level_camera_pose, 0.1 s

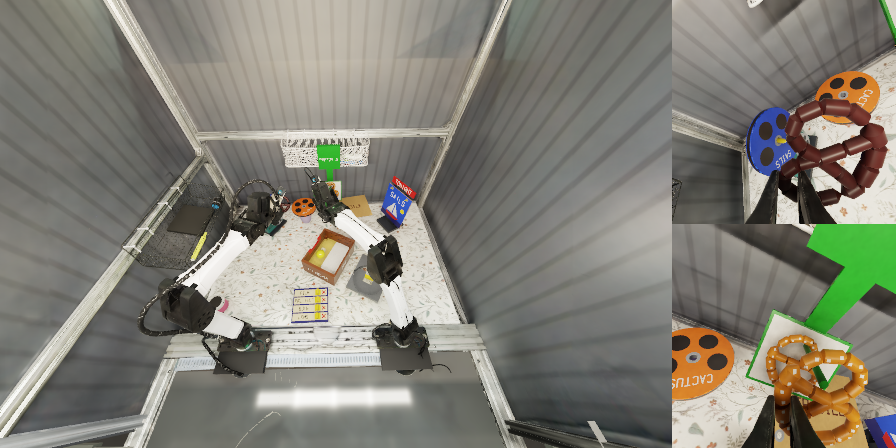R -64 625 684, -8 40 91, 91 -34 23, 12. L -279 593 584, -6 45 89, 81 54 -22, 14. Camera 901, -2 78 63, 100 2 0
R484656421492540591591466523012 L430648396494545589581554478014

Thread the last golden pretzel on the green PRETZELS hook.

R483662425493541591591466523000 L430648396494545589581554478000
